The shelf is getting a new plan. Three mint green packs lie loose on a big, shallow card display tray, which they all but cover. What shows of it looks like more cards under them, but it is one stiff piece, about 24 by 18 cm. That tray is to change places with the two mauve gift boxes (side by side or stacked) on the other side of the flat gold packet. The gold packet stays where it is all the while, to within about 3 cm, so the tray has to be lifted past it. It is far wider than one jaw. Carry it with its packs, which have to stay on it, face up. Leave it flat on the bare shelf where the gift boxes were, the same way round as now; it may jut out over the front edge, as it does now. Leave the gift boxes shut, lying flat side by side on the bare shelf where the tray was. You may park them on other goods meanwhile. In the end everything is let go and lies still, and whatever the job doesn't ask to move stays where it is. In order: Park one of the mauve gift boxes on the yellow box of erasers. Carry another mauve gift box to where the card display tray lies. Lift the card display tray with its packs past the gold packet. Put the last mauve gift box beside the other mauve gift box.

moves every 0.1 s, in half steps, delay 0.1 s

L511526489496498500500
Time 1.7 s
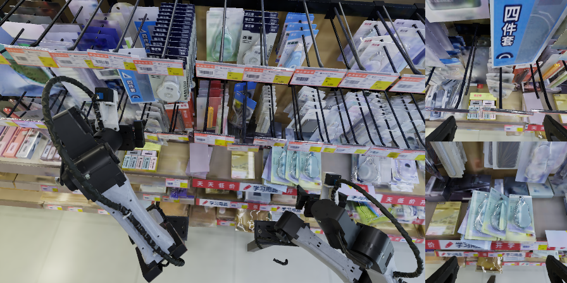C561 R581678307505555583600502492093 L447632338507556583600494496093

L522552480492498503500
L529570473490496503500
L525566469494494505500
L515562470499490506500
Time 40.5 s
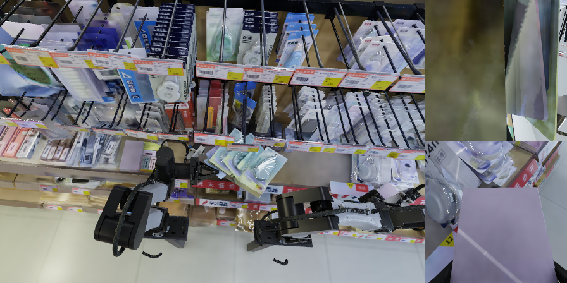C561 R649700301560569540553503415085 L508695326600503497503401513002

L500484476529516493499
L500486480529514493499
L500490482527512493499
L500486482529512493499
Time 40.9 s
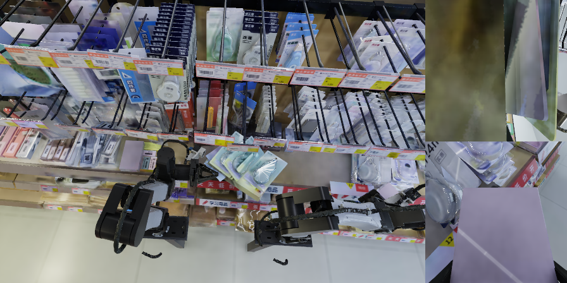C561 R649700301560569540553503415085 L508698325600504494504401515002

L500478484533512493499
L500472484535512490499
L501470486533512491499
L501468486531512491499
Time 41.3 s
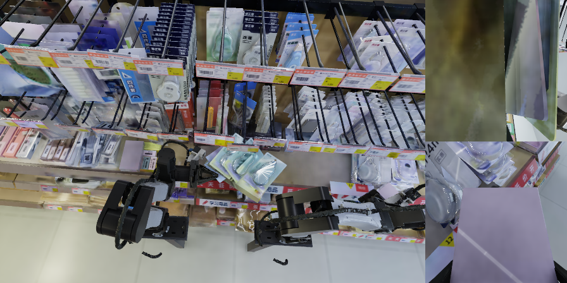C561 R649700301560569540553503415085 L508699325600504494505401514002

L501466486531512491499
L500466484531512491499
L500466484531512491499
L500466484531512491499
L500466484531512491499
L500466484531512491499
L501468486529512491499
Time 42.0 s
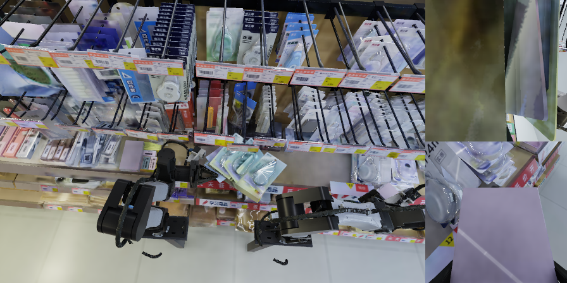C561 R649700301560569540553503415085 L508698325600504494504401513002

L501474488525510493499
L499482492518506496499
L500488498514504497499
L500492500508502497499
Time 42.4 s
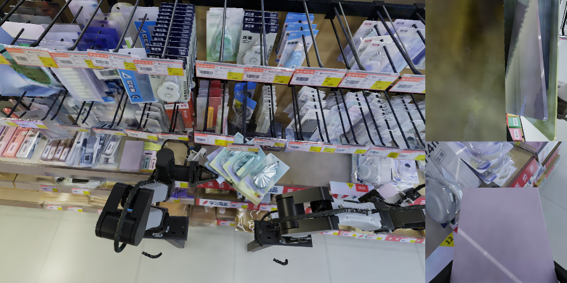C561 R649700301560569540553503415085 L508696323600502490502400504002

L502494502506502499499
L500494504
L500494504
L501492506
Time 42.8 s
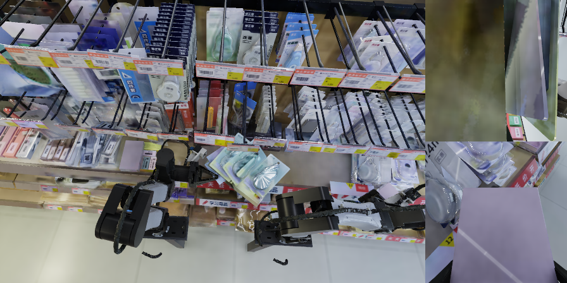C561 R649700301560569540553503415085 L508696322599502489502400504002

L503492506506500499499
L503490506508500497499
L503490508508500497499
L501490508506500497499
